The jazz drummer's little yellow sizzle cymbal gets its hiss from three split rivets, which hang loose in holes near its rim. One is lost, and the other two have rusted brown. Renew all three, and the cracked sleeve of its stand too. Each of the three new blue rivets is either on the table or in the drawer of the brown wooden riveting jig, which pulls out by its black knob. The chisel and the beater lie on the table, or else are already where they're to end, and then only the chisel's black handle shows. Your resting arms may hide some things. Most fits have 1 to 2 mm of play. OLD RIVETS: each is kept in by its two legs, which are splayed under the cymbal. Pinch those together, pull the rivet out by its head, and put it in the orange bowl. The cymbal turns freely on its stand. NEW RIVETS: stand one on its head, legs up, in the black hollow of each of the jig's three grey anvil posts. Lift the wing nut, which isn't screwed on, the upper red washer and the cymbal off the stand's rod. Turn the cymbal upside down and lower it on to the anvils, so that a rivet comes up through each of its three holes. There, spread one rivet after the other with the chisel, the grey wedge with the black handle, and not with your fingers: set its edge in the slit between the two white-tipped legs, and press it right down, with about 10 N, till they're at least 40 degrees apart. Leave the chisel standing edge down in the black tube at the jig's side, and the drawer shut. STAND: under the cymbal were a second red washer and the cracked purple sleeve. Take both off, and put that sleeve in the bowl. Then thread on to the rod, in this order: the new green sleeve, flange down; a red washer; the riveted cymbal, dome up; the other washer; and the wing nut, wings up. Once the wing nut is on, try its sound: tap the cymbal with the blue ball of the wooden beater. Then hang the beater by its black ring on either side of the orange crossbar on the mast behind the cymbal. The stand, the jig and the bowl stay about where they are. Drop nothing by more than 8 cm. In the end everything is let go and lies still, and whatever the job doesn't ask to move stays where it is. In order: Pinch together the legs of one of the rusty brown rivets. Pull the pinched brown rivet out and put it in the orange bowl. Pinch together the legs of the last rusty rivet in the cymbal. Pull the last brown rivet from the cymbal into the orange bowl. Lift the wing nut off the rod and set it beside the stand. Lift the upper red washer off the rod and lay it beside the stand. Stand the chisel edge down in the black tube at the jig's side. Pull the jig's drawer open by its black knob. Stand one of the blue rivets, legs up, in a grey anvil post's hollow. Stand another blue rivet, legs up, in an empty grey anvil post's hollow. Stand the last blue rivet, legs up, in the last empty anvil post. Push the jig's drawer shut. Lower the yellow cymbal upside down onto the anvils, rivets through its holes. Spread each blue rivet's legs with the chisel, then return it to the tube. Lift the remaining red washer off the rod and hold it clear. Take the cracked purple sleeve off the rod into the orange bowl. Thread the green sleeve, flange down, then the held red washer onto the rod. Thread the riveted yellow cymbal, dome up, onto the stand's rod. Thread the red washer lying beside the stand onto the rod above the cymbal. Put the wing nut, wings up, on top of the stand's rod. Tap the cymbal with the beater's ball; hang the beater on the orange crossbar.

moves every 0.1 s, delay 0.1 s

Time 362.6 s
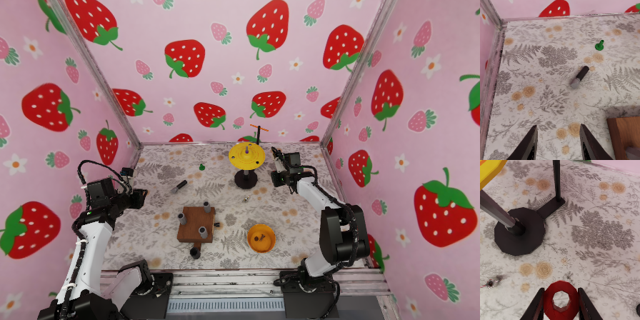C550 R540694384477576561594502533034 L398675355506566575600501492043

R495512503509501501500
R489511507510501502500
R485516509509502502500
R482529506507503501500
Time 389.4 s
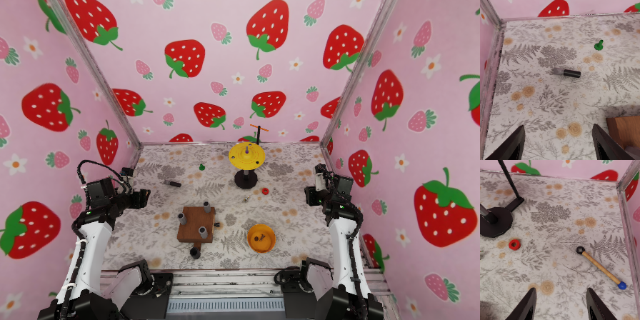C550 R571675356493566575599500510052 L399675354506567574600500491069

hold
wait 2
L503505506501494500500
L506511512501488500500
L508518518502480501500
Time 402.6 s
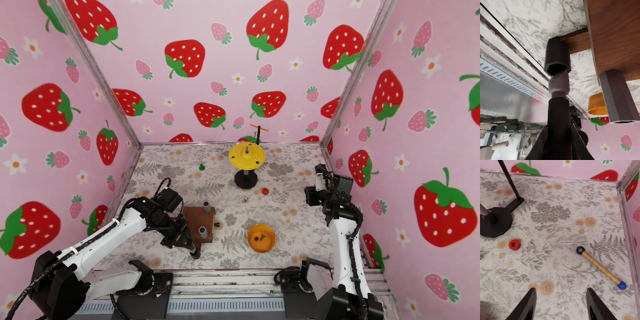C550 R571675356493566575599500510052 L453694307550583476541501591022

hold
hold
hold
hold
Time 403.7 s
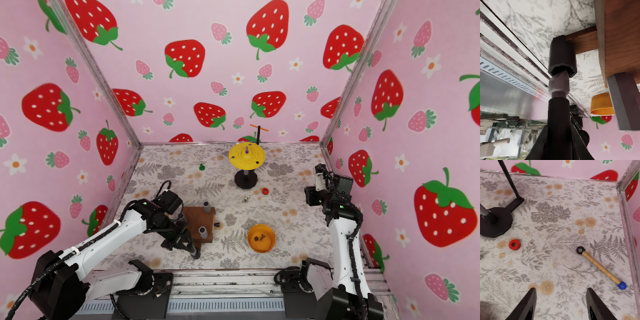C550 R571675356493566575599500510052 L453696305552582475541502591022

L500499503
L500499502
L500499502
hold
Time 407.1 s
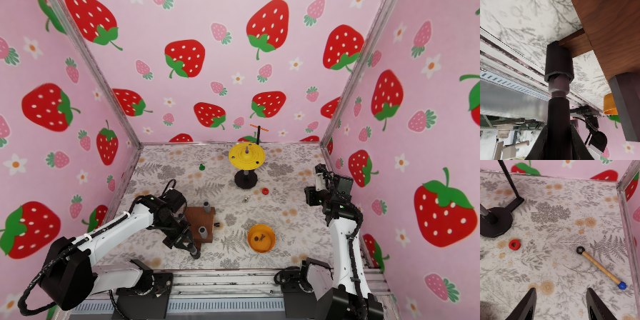C550 R571675356493566575599500510052 L453701306546581465561500580022

L499495500501516500490
L501494502501513500490
L502497504501510500490
L502501504502506499490
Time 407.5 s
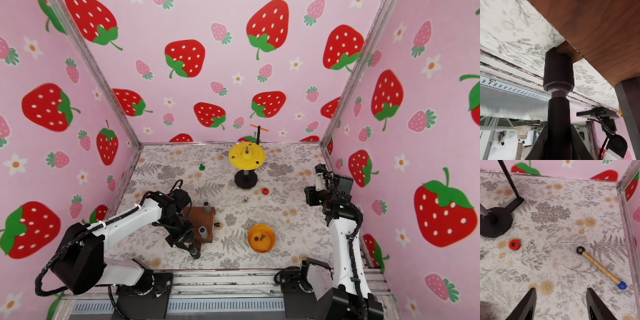C550 R571675356493566575599500510052 L453702306541582459570500572022

L501502504502503499490
L501503504
L501505503
L500506502500501500490
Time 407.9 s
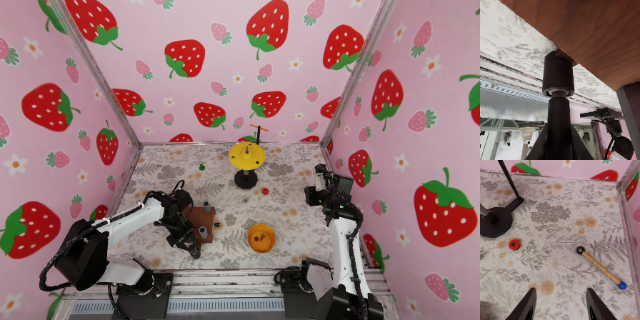C550 R571675356493566575599500510052 L453704306540582459572500569022

L500506501
L499505500
hold
hold
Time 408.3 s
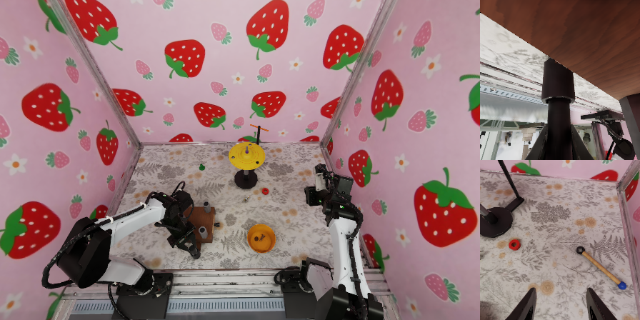C550 R571675356493566575599500510052 L453705306540582458572500569022

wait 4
L499501500499501501517
L499501500499501501517
L499501500499500501512
hold
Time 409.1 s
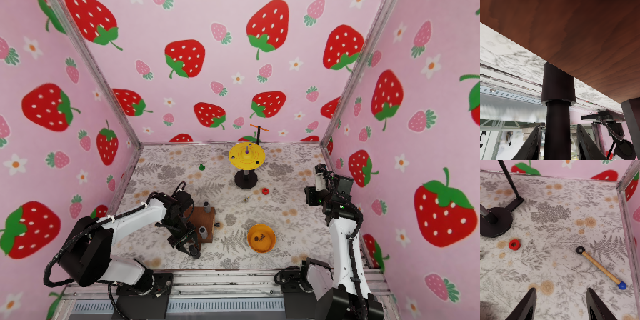C550 R571675356493566575599500510052 L453706306540581458573500569037

L499498500
L499498500
L499498500
L499498500
L499498500
L499498500
L499498500
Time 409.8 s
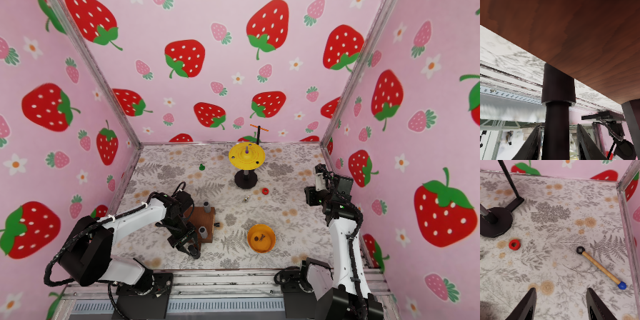C550 R571675356493566575599500510052 L453706305539581457573501569037

L500498501
L500498501
L501498502
L501499502
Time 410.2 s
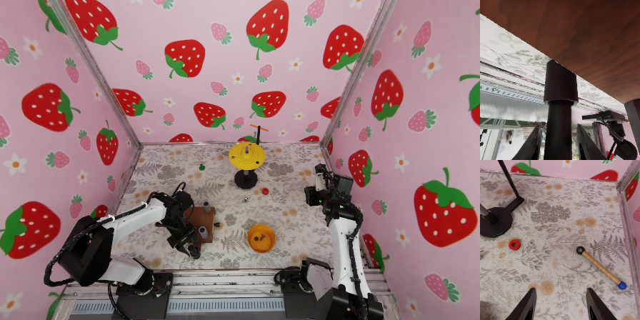C550 R571675356493566575599500510052 L453706305539581457573501569037

hold
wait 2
L500495500
L500491500
R486502497498494498500 L499486500
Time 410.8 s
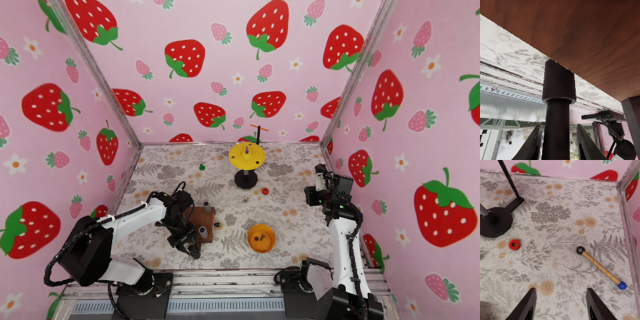C550 R571675356493566575599500510052 L453705306539581457573501569037

R473504494495489495500 L499484499
R460506491492484492500 L498485498
R457507489491483490500 L498486497
R470503491493487491500 L498490497
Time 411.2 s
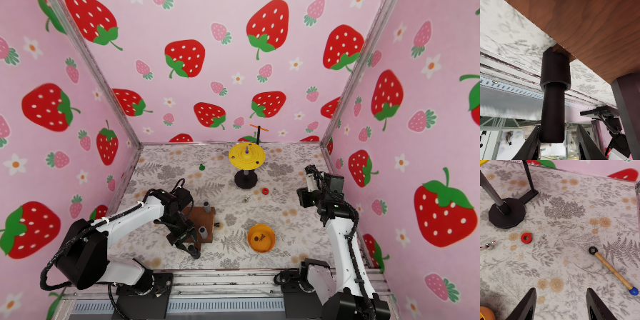C550 R559677355484571569597497526052 L454700306540582458573500569037

R473505491493488490500 L498489497
R471509491492488489500 L498489497
R473508492493488490500 L498490498
R472509491492488490496 L498489498
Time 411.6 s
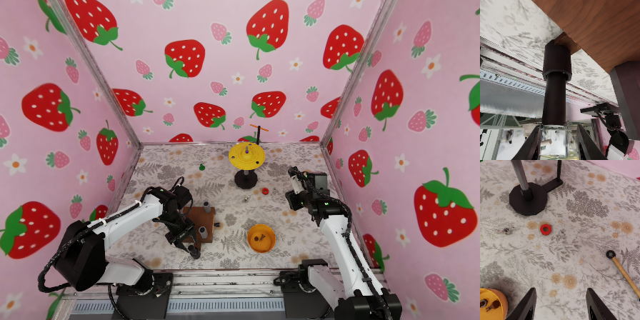C550 R547679352479576561590492542052 L453697306539582458573500568037

R471509492492488490500 L497488499
R473507493493489491500 L497489500
R471509492493488490500 L496491501501501501500
R471510492493488490500 L494493502503501501500
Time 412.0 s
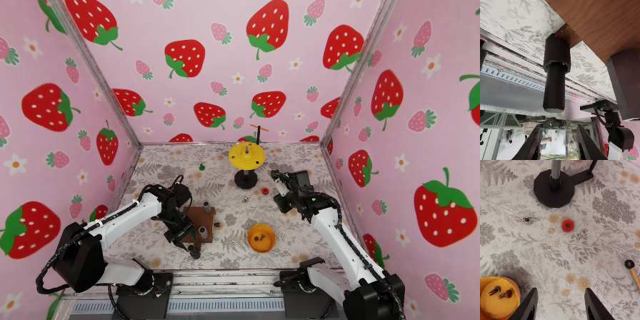C550 R538682350478582553583488555049 L453694306539582457573501568037

R473509493494489491500 L494494502503501501500
R472510493493489491495 L493494503504502501500
R471511492493488490495 L493495504505502501500
R473509493494489491500 L493496504504502501500
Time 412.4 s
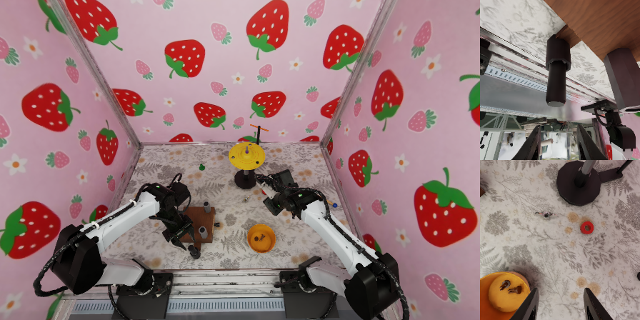C550 R526685348477587543572486568045 L452692307537583459574500567037

R472512492494488490500 L493497505505502501500
R471513492493487490500 L492497506505502502500
R473512493494488491500 L493497505505502502500
R471514492493487490495 L493497506505502502500
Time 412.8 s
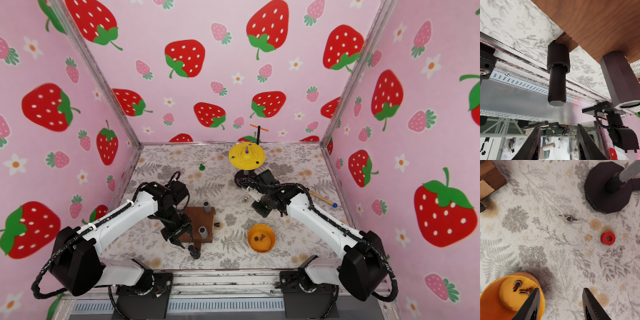C550 R517689346478591535562485577044 L451691308536585462575498566037

R470515490493486489500 L492498506506503501500
R472513491494486490500 L493499506505503501500
R471516491493485490500 L492498506505503501500
R472517490493485489500 L492498507506503501500
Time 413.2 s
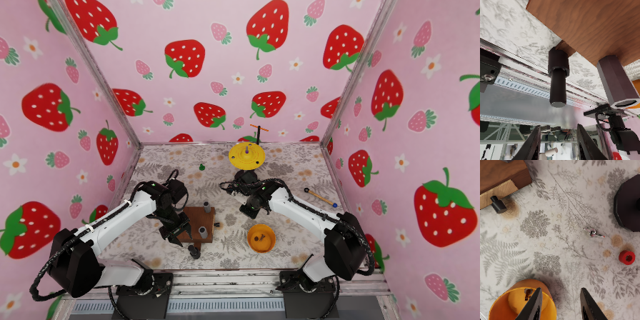C550 R505694344481595525548487587040 L449691309533588465577497564037

R473516490493485490500 L493498506506502501500
R471518488492484489500 L493498506506502501500
R472520487492484489500 L492498507506503502500
R473518488492485489500 L493498507505503502500
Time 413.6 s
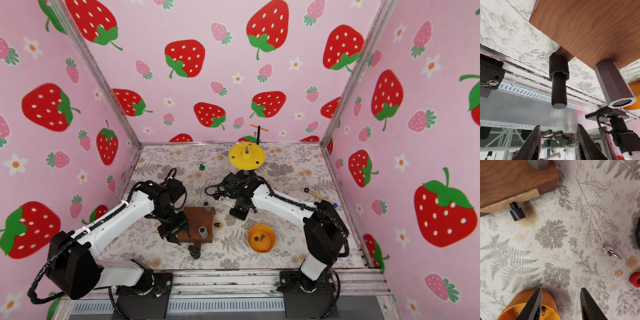C550 R493699343485597517534488593040 L447690311531589468578495562037

R473521487492484489500 L491498509507503502500
R473522485491483488500 L489498510508504502500
R475521486491484489500 L489498510508504502500
R475524484490484488500 L485496515512506503500
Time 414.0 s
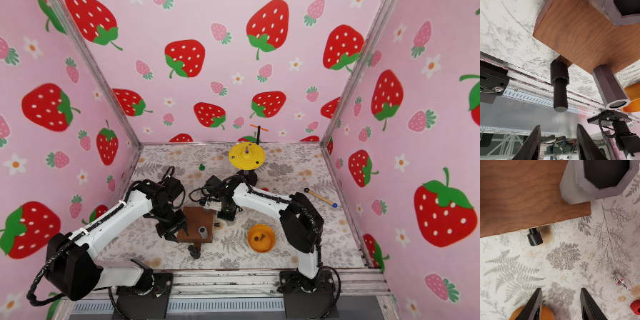C550 R483704342489599512520491597040 L445690313529591472580493560037

R476525483489483488500 L480495519516508505500
R485519485491487490500 L483495517514506504500
R497514485493491491500 L479494520517508505500
R509507487494495493500 L476494524519510507500
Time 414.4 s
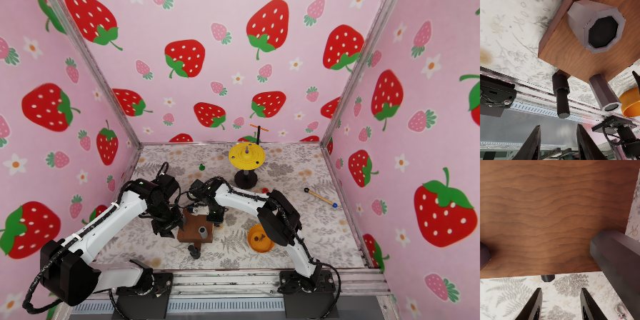C550 R473710340494600505507495600040 L440688316525595482583489555037

R509503490496497494500 L471493529523511508500
R507503492496497495500 L469492533526513509500
R507503492496498495500 L469491536527513509500
R506504493497498496500 L469491538528514510500
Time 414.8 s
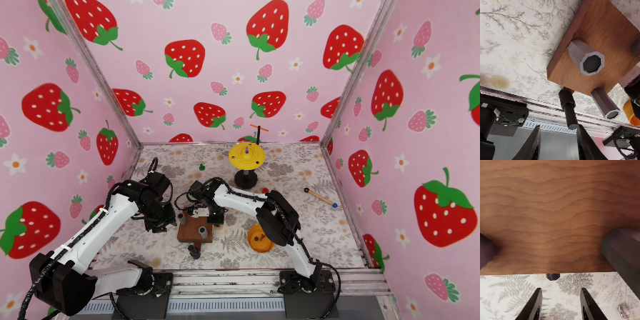C550 R474710338497600503504497600040 L431685323516599500589485544037

R504505494498499497500 L469492538528514510500
R503504496498499498500 L469492538528515510500
R502504497 L469493538528515511500
R501503499 L470494539527515511500
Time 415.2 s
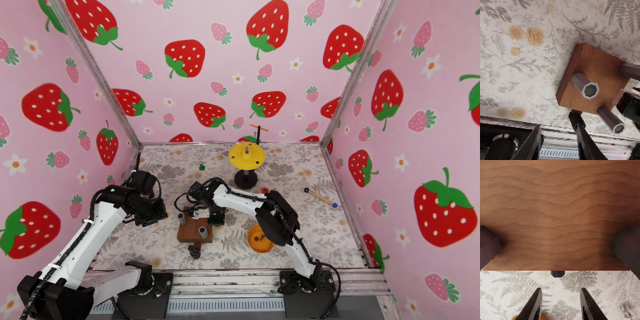C550 R475711337500600501503499600040 L421682331510597522594483530037

L471493540528515511500
L471491541529516511500
L471488542530516511500
L473486543530516511500
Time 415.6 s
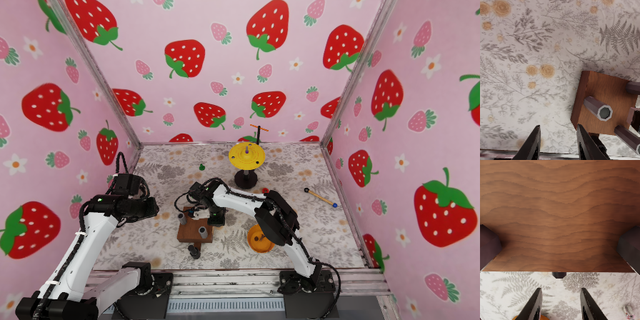C550 R475711337500600500503500600040 L412681337505592540597486519037

L483487537524514508500
L487487535522514508500
L489487532521513507500
L487488530521511506500
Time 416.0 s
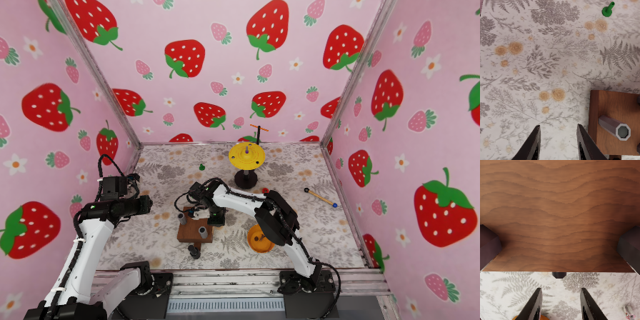C550 R475711337500600500503500600040 L405680344503584555599491507037

L489488527519510505500
L492487526518509505500
L494487524516508505500
L494488521515507504500
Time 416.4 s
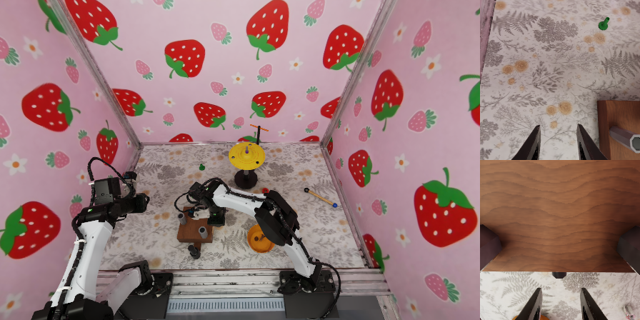C550 R475711337500600500503500600040 L402679348504578563600494500037

L493488520515506504500
L492489519514506504500
L493489519514506504500
L495489517513505504500
